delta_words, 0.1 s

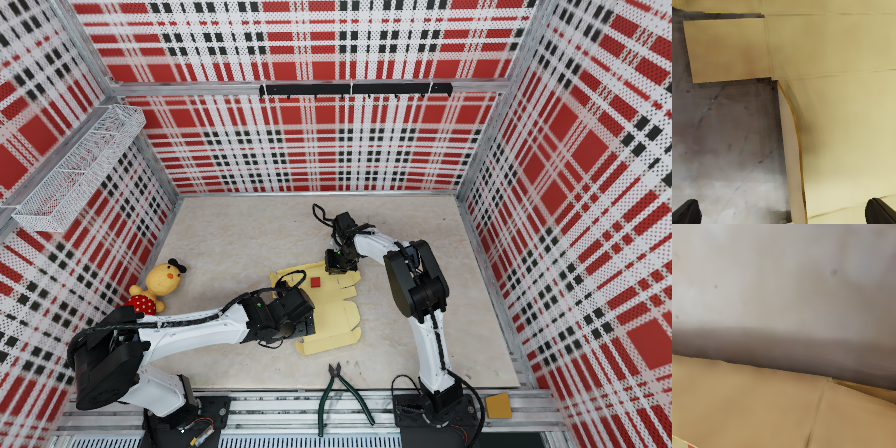R -22 858 510, -42 90 6, 90 41 13, 0. L -117 823 312, 18 93 32, 96 -23 12, 89. Camera 875, -1 77 64, 100 1 0

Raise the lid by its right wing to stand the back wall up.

R right 1 down 13 tipright 2 L left 3 down 8 away 14 tipaway 2 ccw 3 open 1
